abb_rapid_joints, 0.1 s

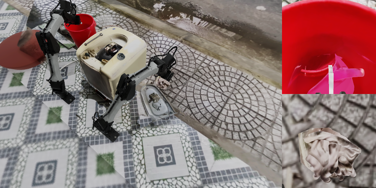R joints -12 135 131 -60 -7 -13, 551 -333 134, 45 2 -90, 4 -100 0, 93. L joints 29 124 127 -47 0 0, 508 515 249, 63 36 -69, 49 -87 0, 20. Camera -67 -585 983, 39 30 -87, 60 -80 0
T_ROB_R: MoveAbsJ [-12.2,135.1,130.8,-60.1,-6.5,-13.3], vmax, fine, tool0;
T_ROB_R: g_MoveTo 93.4;
T_ROB_L: MoveAbsJ [29.4,123.9,127.2,-47.2,0.0,0.0], vmax, fine, tool0;
T_ROB_L: g_MoveTo 19.5;

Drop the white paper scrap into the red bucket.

T_ROB_R: MoveAbsJ [-11.7,138.5,128.8,-55.9,-6.4,-14.1], vmax, fine, tool0;
T_ROB_R: g_MoveTo 93.6;
T_ROB_L: g_MoveTo 59.6;
